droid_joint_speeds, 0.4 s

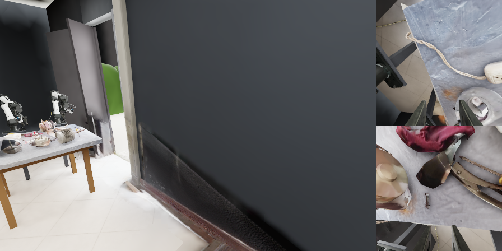R joints 14 67 48 -50 -13 33, 235 -135 115, 27 30 -92, -24 -90 -36, 25. L joints 5 100 89 -92 3 -70, 266 245 158, -21 -8 -98, 95 -26 -18, 41. Camera 3022 -439 709, -62 73 -28, 76 65 0

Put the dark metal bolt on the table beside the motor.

[-0.25, -0.01, 0.15, -0.24, -0.06, -0.25, 0.72, 0.00, 0.00, 0.00, 0.00, 0.00, 0.00, 0.55]
